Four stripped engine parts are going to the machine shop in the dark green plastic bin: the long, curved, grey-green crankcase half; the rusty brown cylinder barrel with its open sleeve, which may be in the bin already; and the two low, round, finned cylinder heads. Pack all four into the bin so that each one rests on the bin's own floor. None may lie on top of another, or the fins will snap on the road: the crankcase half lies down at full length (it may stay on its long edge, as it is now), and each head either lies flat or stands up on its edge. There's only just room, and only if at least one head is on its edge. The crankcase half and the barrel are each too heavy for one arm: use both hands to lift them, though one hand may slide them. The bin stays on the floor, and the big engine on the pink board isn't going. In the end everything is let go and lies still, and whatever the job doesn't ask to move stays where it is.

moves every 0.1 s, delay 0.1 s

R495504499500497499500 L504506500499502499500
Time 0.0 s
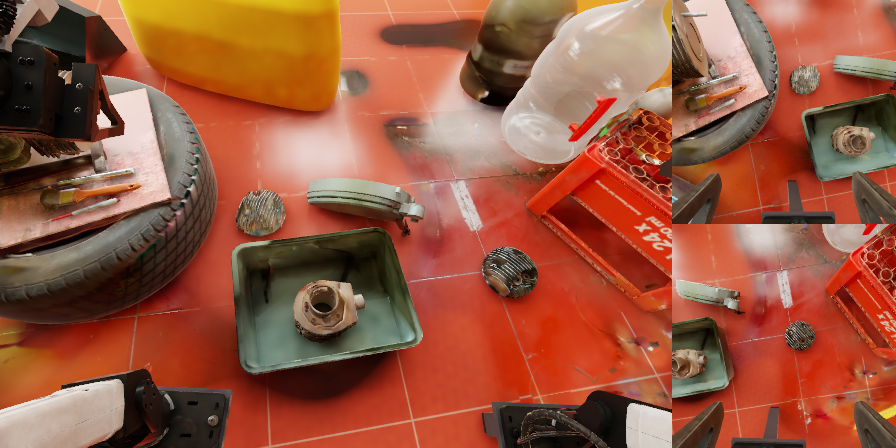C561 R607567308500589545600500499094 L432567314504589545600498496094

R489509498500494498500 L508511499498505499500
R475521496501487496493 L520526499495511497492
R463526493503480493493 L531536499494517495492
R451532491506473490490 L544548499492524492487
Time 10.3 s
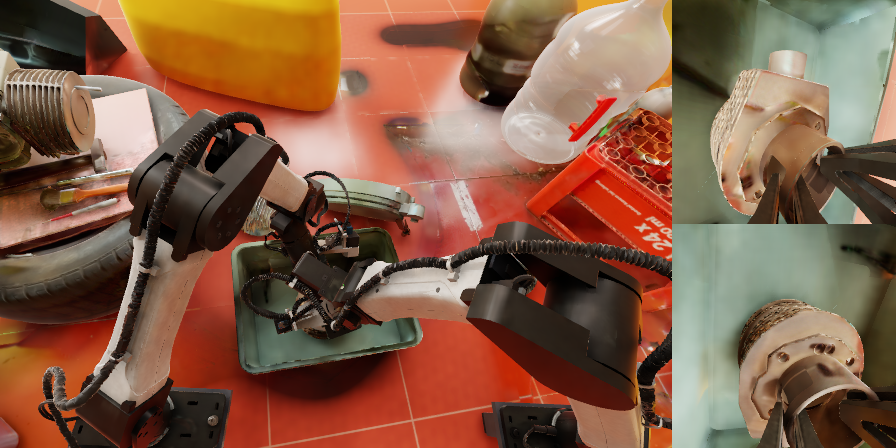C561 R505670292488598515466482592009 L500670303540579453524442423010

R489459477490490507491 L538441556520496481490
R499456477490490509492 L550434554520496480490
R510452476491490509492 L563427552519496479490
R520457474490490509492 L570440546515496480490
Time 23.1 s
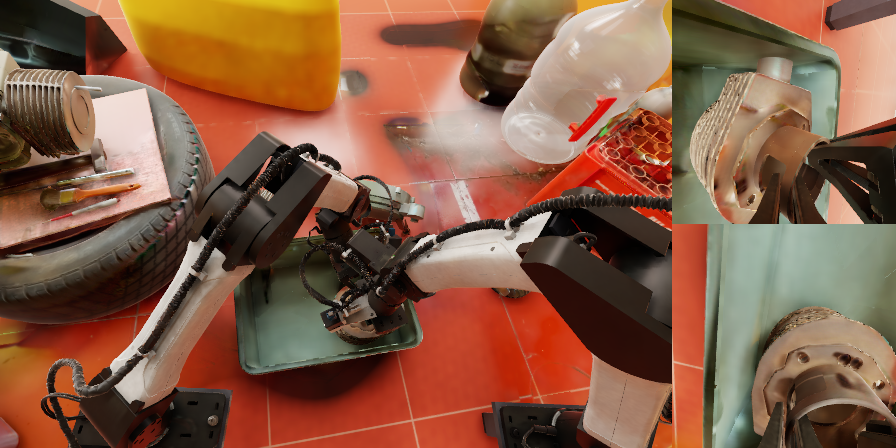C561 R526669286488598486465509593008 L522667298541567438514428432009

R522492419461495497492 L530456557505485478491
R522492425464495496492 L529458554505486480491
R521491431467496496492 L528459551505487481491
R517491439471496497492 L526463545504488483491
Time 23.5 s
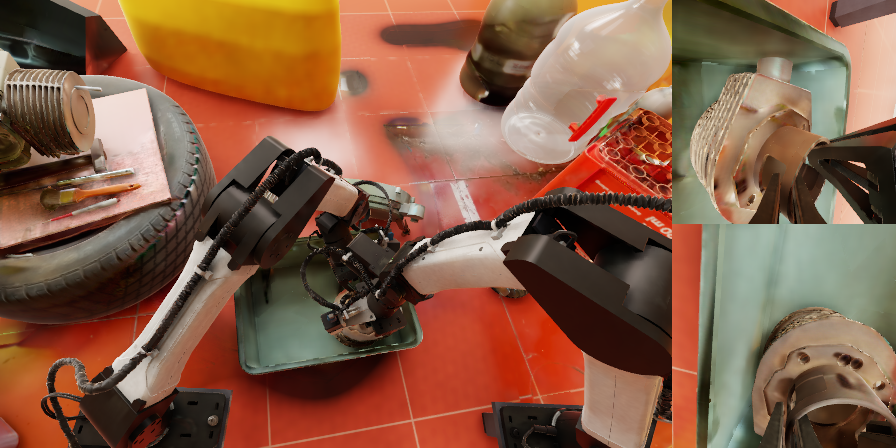C561 R525672285487598484465510593008 L521670298540567437515428433009

R516493447475496497492 L523468539503490486491
R513495455479496498492 L519475533503491488491
R510498463483497499492 L516481526502492491491
R507500472487497499492 L512487520501494493491
R504502480491498500492 L508493514500495495491
R501503489495498500492 L504499507499497498491
R499505497499499501492 L500505501498498500491
R499505497 L500504501
R499504497 L500504502
R499504496 L500504502
R498504496 L500504502
R498504496 L500504502
R498504496 L500504501
R498504496 L500504502
R498504496 L500503501
R499504496 L500503501
R498504496 L500503501
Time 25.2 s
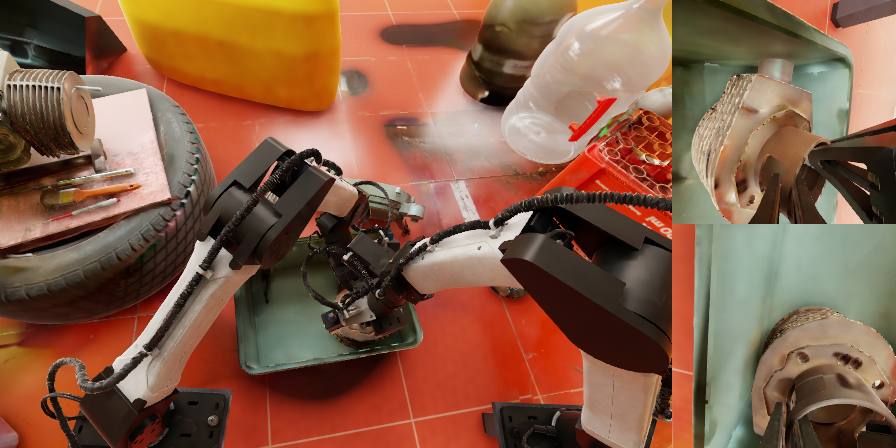C561 R526672286487598484466510593008 L522670298541566437515428433010

R498504496 L500503501
R498503496499498501514 L500502500499499500514
R498503496
R498502497500498501508 L499501500500500500509
R498497500501495502500 L500496500
R499495500501494501500 L500496500
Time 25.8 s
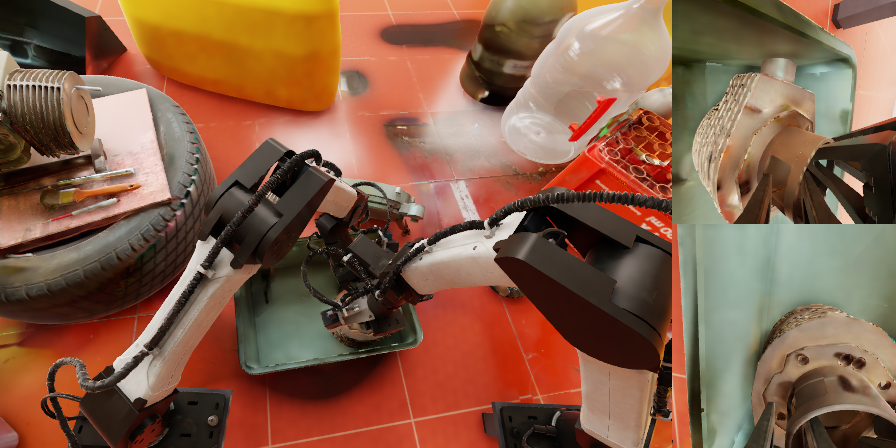C561 R526673286487598484471511595018 L522671298541566437515427433021

R499494500501494501500 L500495500501501500500
R499494500501494501500 L500495500
R499494500501494501500 L500495500
R501483502502494501500 L494484510
R503472503501494501500 L487473521
R505454505501494501500 L482452529
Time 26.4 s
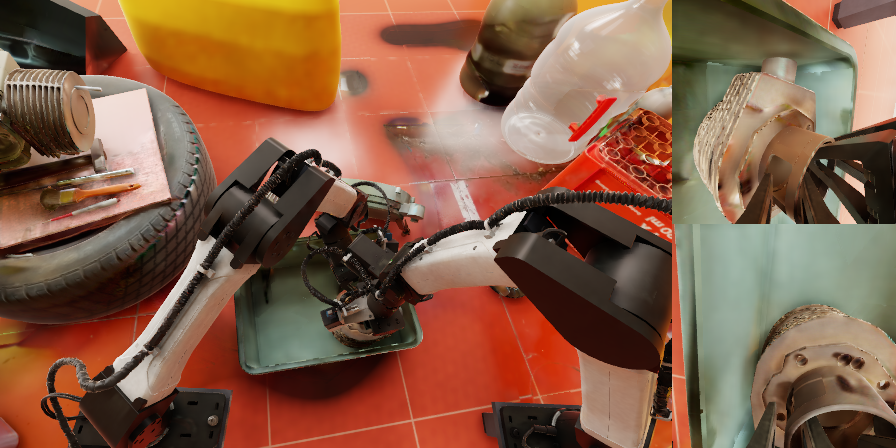C561 R526673286487598484471512595018 L521671300541566437515427433020

R506437506501493501500 L480434533
R508423514502494502500 L480432540508504499509
R511416519502494502500 L484430542515507497509
R522433537507502505515 L488445546525511494519
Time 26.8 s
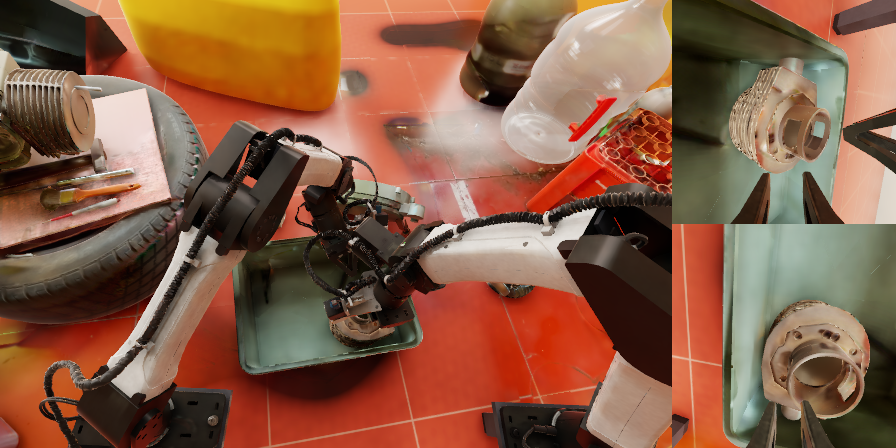C561 R527655289485598486471510595018 L515660314542570442516432429028

R532453551511508507515 L490462550533513492515
R541475561513512507518 L490479556538514491521
R541489566515513508510 L492489566543514489514
R535493572519512509515 L494493572546515488521
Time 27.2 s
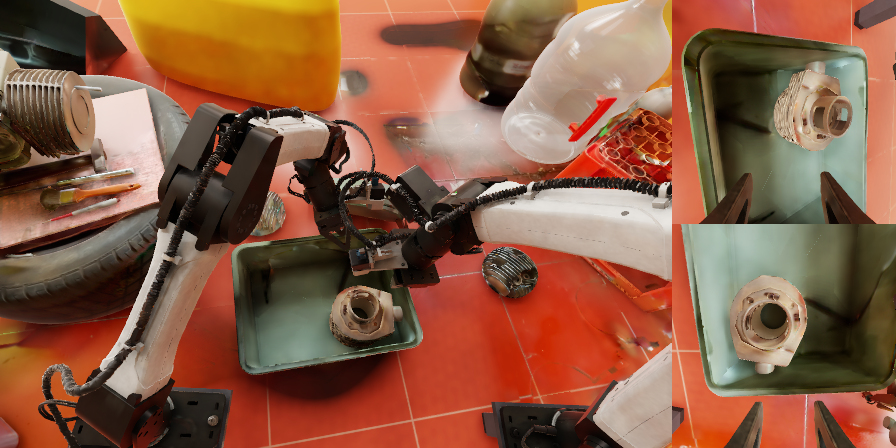C561 R539647306479598496490502600042 L510656329542581460503455411055

R530493578523512510510 L495493575548515487514
R527493583525513511516 L498491574550515487521
R528498583524513510511 L501488573551515486514
R526505575523514510515 L505484568550514487518
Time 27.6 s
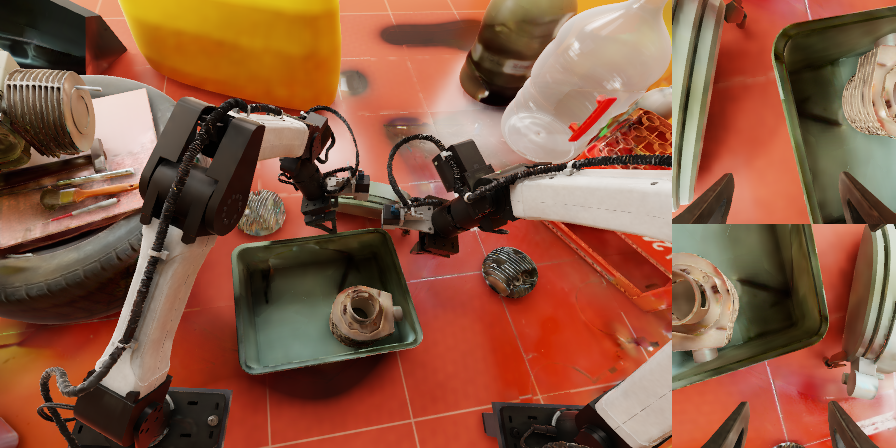C561 R550648328471594518512485598062 L505664345547587486489490401083

R521506570522514510509 L508481565549514487511
R512506559519508508505 L509484560538510490506
R507509548515502505500 L510488558528507492500
R501507535512498503500 L510490547520504494500
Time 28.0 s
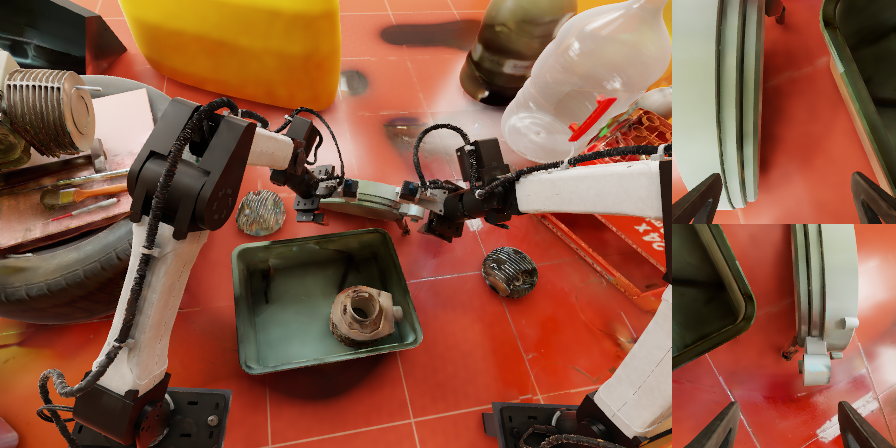C561 R558656341471590531528477593071 L504667358554584507480521404093

R497499529511496503500 L509498532513503496500
R494489526512495503500 L507499515508503497500
R494484524511495503500 L509493512506502497500
R494484522510495503500 L509487514507502497500
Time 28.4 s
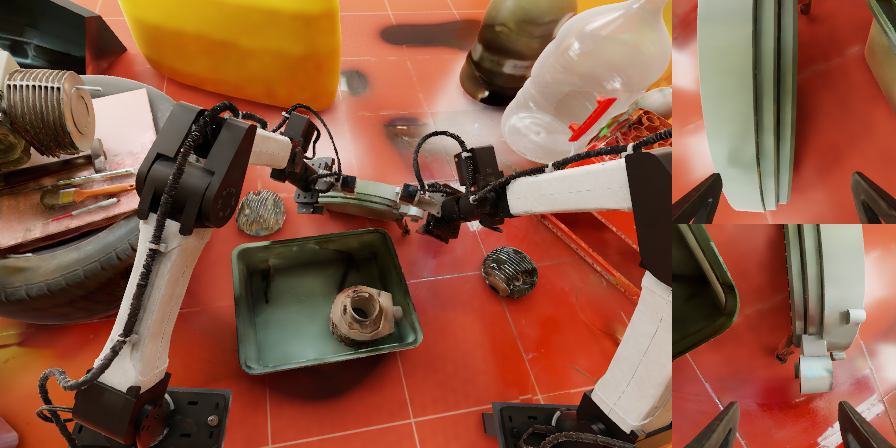C561 R558660344470589533529475592071 L504671362555583511479526406093

R495485520509495502500 L510485514507502497500
R495486519509495502500 L510485514507501497500
R495486518508495502500 L509485514507501497500
R496488515507496502500 L508487512506501497500
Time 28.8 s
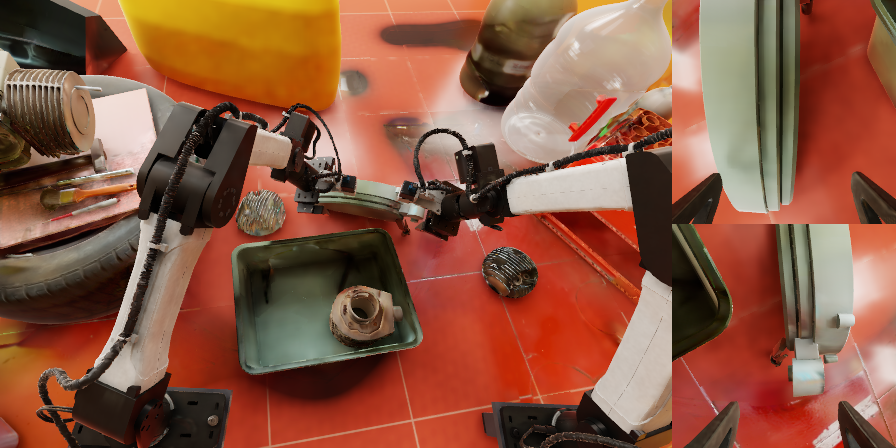C561 R558658346469588536528472592071 L505670364555582513479529407093

R497492510505496501500 L507489508504501498500
R498497504503497500500 L506492504502501498500
R499499501 L504495501
L502496500
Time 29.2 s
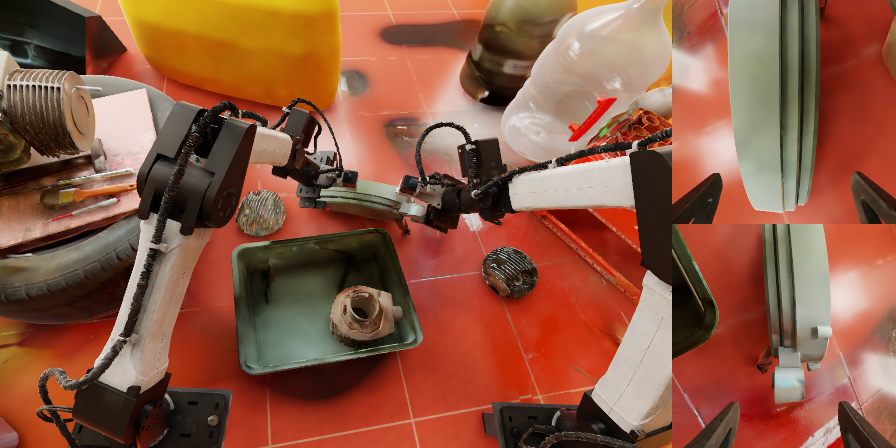C561 R557656349467586539525468591071 L506668367556581516479532408093

L501497499
L501497499
L502497499
L501497499
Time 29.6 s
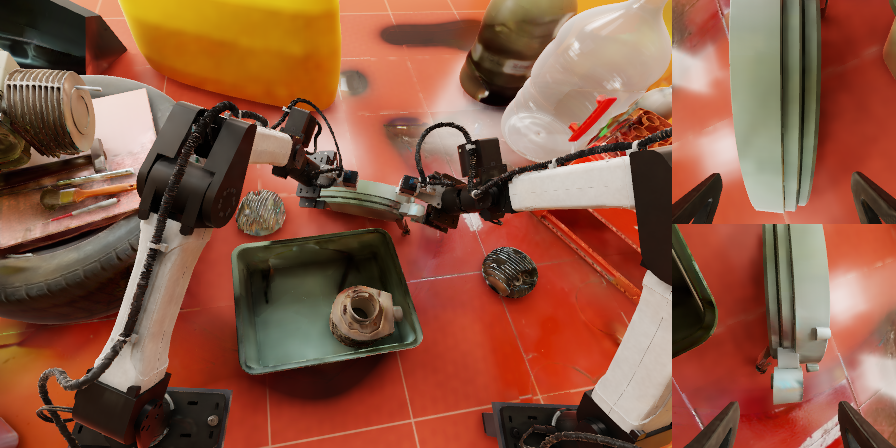C561 R557656349467586539525468591071 L506668366557581515479532408093

L501498499
L500498500
L501498500
hold
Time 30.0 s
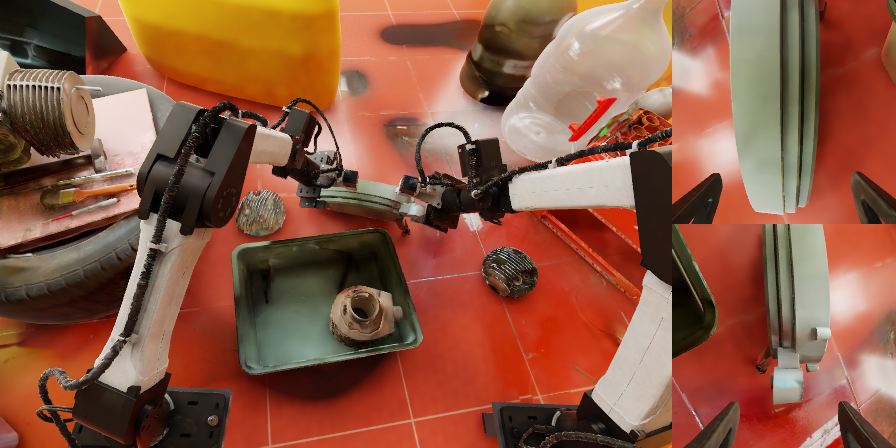C561 R557656349467586539525468591071 L506668366557581515479532408093

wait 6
R502507502499502500500 L502504506
R504515505 L504510512
R504522508 L505520513
R505524511 L501538504496500502500
R504520512 L497552493492500503500
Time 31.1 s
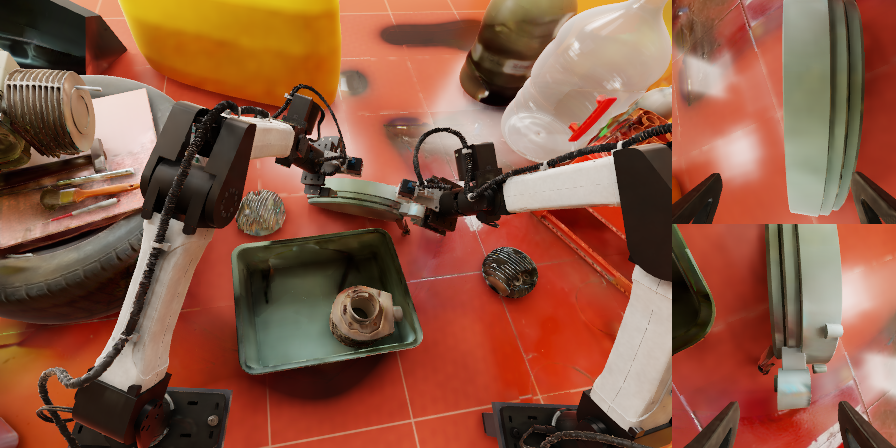C561 R558663349468587537526470592071 L509664375560577522480540411093

R502515513503502501500 L495553489491500503500
R501511512503501501500 L495544491493500503500
R500506510503501501500 L496534492494500503500
R501504510 L496536489494500503500
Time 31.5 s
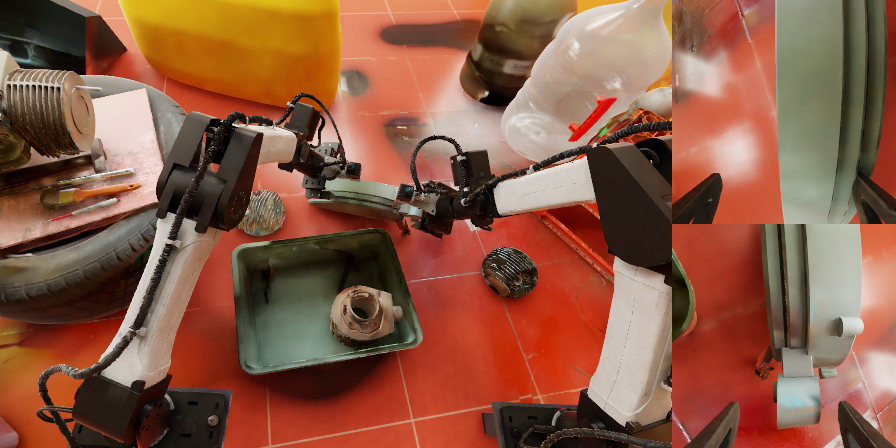C561 R559668351468587538526470592071 L509670376559578520480538409093

R501504509 L496539490494500503500
R501506508 L496542490495500503500
R501508506 L497544491495500503500
R501509506 L497546492496500504500
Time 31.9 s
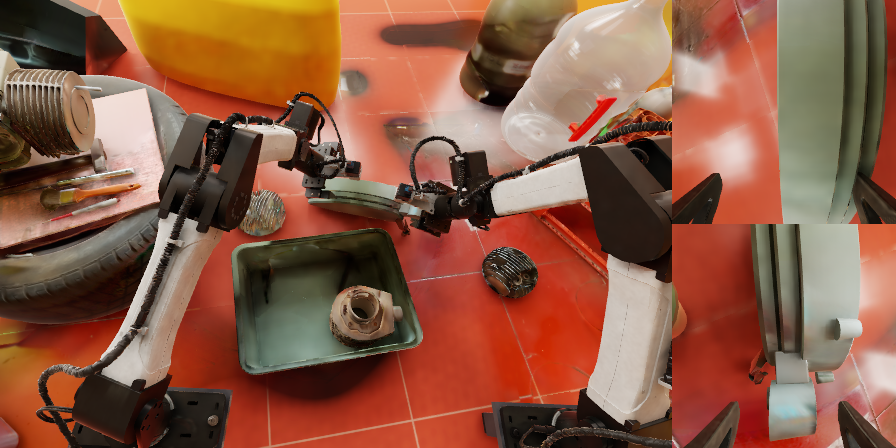C561 R559670352468586539527469591071 L509670376560578518481536409093

R501507506 L497548492497500504500
R502504506 L496547492498500505500
R501501505 L496547491498500505500
R501500504 L496547492499499505500
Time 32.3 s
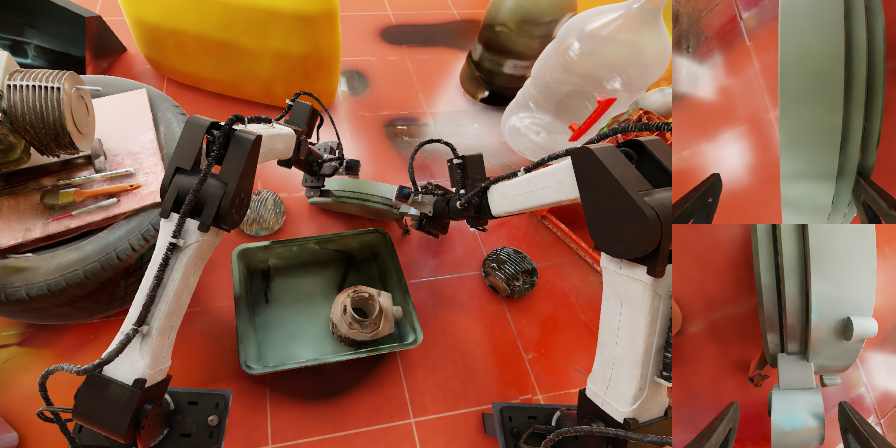C561 R559671353468586539527469591071 L509670376561577516481534408093

R500500504 L496547491499499506500
R501501503 L496547491499499506500
R501501502 L496547491499499506500
L496547491499500506500
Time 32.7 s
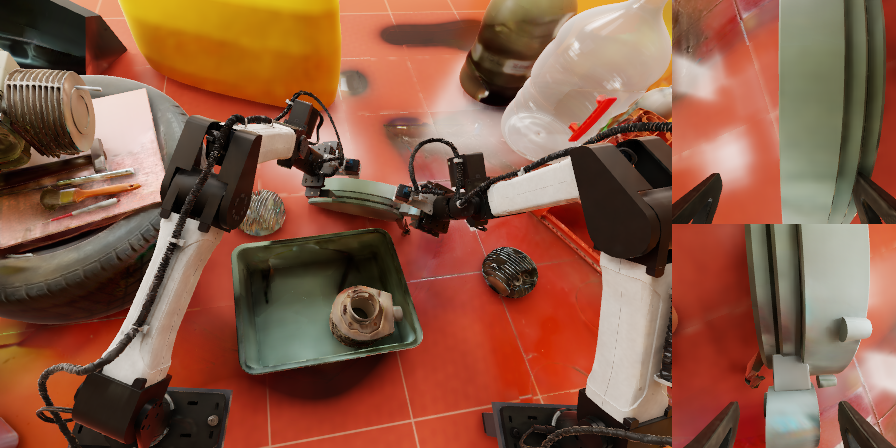C561 R559672354468586540527468591071 L509670376561577516481534408093

L497547491499500506500
L496547491499499506500
L496547491499499506500
L497535492499499506500
L498523493499499506500
L498512494499499506500
L499500495499499506500
L498495490499499506500
L497489486499499506500
L496491481499499505500
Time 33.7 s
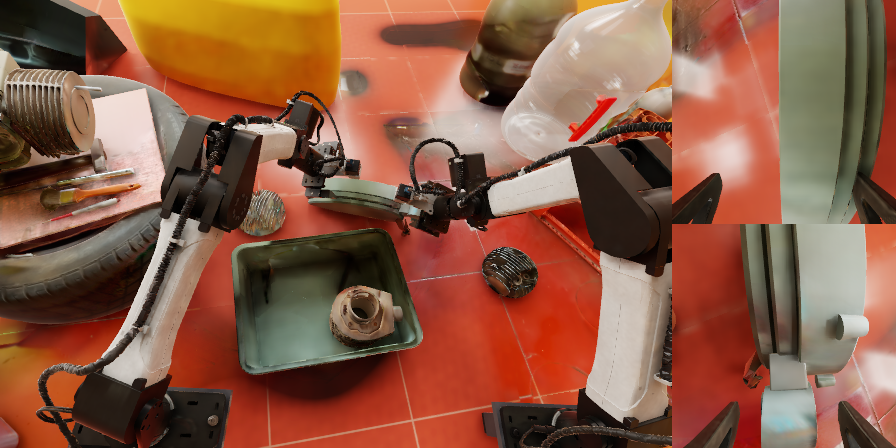C561 R559672354468586540527468591071 L509670375560579515480533408093

L495495481500499504500
L495504484501499503500
L495511487501499503500
L497514494502498503500
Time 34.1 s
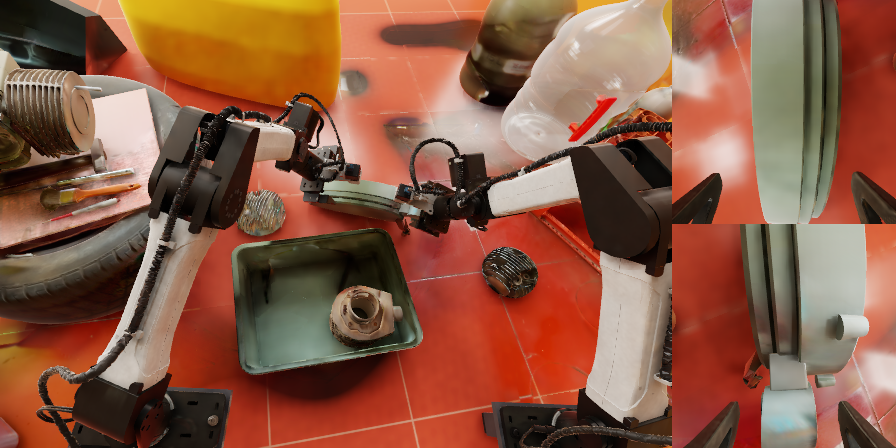C561 R559672354468586540527468591071 L508669369559579513479531407093

L499514499502498503500
L500514504503499503500
L500519504502499503500
L499524504501499503500
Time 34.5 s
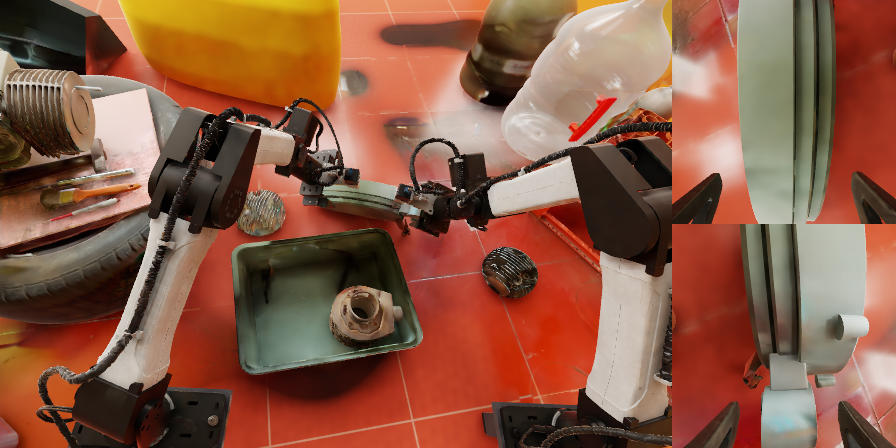C561 R559672354468586540527468591071 L508670369560579515479533408093

L499530505500498503500
L498537503499498504500
L497539501498498504500
L496536501498499504500
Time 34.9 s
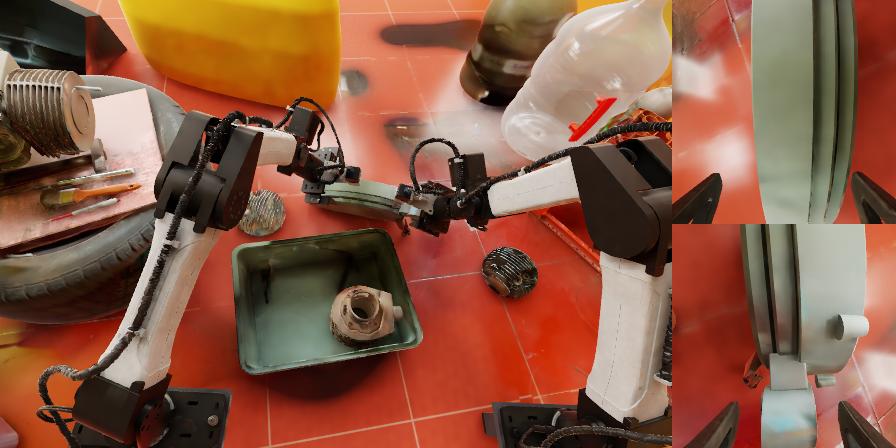C561 R559672354468586540527468591071 L509673372560578516480535408093

L496530500498499504500
L496528500498498504500
L495528499498498504500
L496529500498498504500
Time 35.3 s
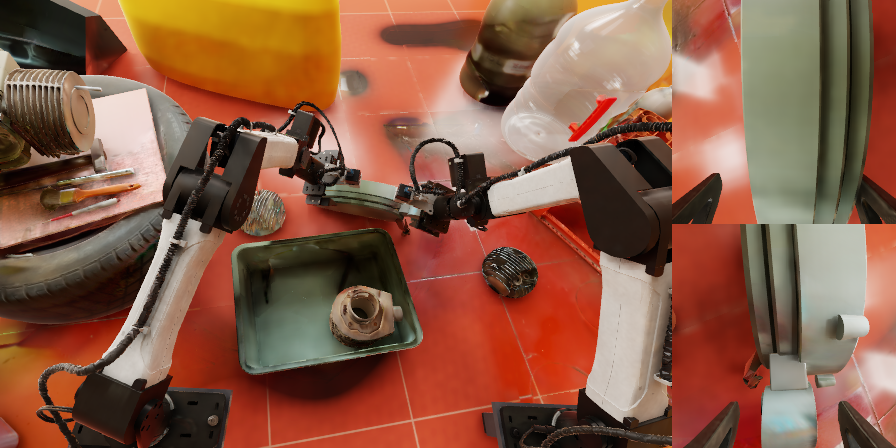C561 R559672354468586540527468591071 L510675373560578516480534408093

L495530501498498504500
L495528501499498504500
L495525500499498504500
L494522499499498504500
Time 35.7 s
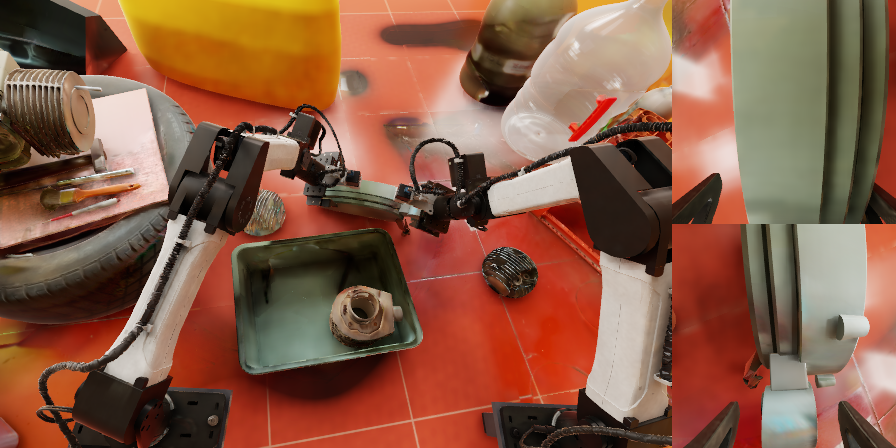C561 R559672354468586540527468591071 L510677374560578515479534408093

L494521499499498504500
L494521499499498504500
L494522499499498504500
L494519498499498504500
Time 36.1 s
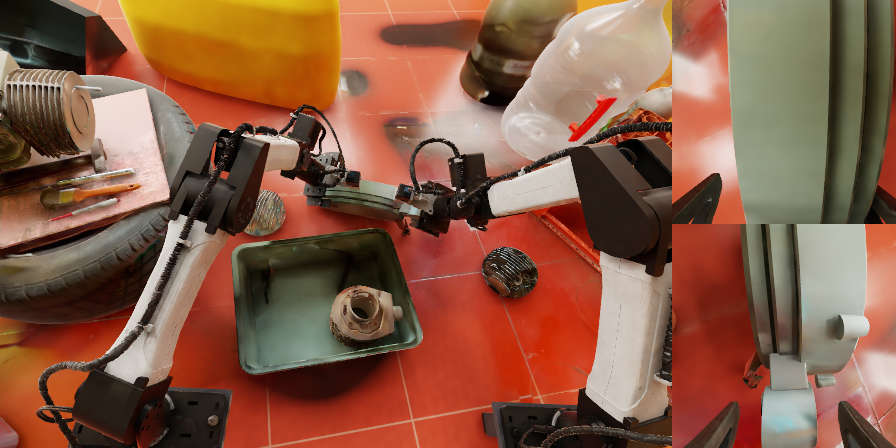C561 R559672354468586540527468591071 L510679374559579516480534408094

L496514497499499503500
L498507498
L499502499
hold
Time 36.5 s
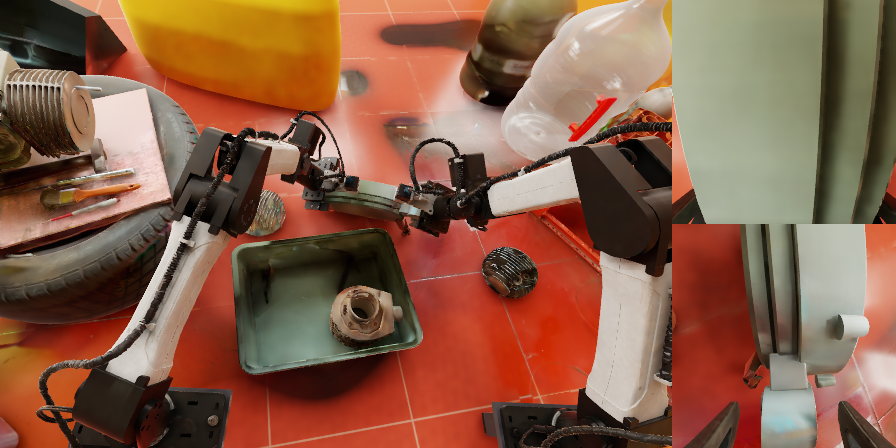C561 R559672354468586540527468591071 L508683374557581516480533408094

hold
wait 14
R500500500500500500488 L500501499500500500488
R500500500500500500488 L500501499500500500488
R500500500500500500493 L500501499500500500493
